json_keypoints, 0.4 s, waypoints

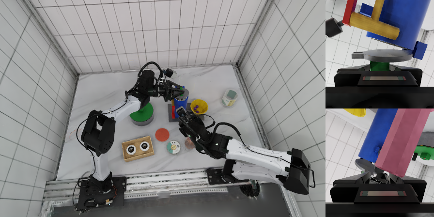R 252 -106 210, 91 20 -37, -35 86 -39, 37. L 381 -99 239, 8 -98 -18, 95 13 -29, 35. Camera -121 13 933, 50 -2 -86, -7 -100 -2
{"right": {"points": [143.2, -129.7, 254.8, 261.9, -130.2, 221.3, 242.0, -81.0, 199.2]}, "left": {"points": [371.8, 18.6, 260.8, 406.8, -95.7, 231.5, 354.7, -102.6, 247.4]}}

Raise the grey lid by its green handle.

{"right": {"points": [143.2, -129.6, 254.9, 261.8, -130.1, 221.3, 242.0, -81.2, 199.2]}, "left": {"points": [399.1, 23.3, 273.0, 412.8, -90.5, 230.2, 377.6, -96.7, 262.4]}}
